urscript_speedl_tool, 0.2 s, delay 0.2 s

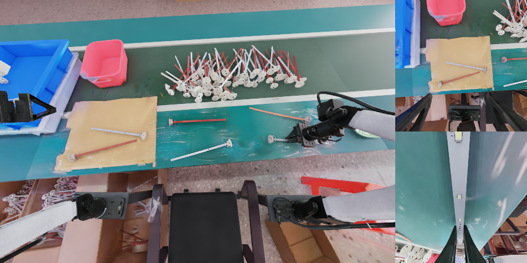R 432 593 192, -27 96 2, -6 1 -100, 10. L -444 295 181, 1 89 45, 100 -2 2, 92. Camera 610, -1 93 37, 100 1 0

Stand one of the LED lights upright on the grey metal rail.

speedl(in_tool([-0.041, -0.040, -0.060, 0.18, 0.14, -0.26]), a=5) # right
rq_move(255) # right
speedl(in_tool([-0.023, -0.032, 0.074, 0.01, -0.14, 0.45]), a=5) # left
rq_move(148) # left
